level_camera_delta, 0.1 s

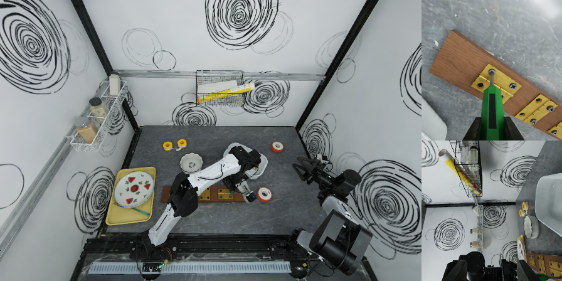R 401 649 421, -71 0 71, -1 100 -1, 49. L 119 765 353, -3 100 -1, -79 -3 -61, 21. Camera 900, 2 77 64, 100 -2 0

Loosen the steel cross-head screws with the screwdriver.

R500500500500500500501 L494486498503500495479
